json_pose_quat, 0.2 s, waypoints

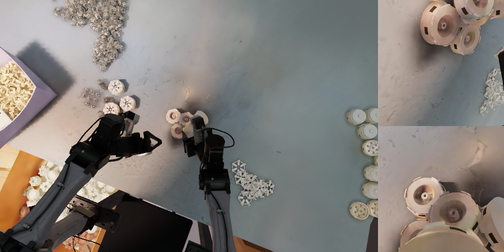R 446 3 105, 48 59 -65, 65 -74 -20, 62. L 345 123 130, 29 -59 -75, 43 -63 65, 91. Camera 383 -11 897, 9 4 -99, 36 -93 0
{"right": {"position": [0.446, 0.003, 0.105], "rotation": [0.229, -0.864, -0.281, -0.350], "gripper": 0.062}, "left": {"position": [0.345, 0.123, 0.130], "rotation": [0.346, 0.900, 0.259, 0.059], "gripper": 0.091}}

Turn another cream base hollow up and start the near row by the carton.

{"right": {"position": [0.450, 0.034, 0.155], "rotation": [0.423, -0.796, -0.184, -0.392], "gripper": 0.051}, "left": {"position": [0.355, 0.107, 0.171], "rotation": [0.459, 0.805, 0.365, -0.087], "gripper": 0.092}}
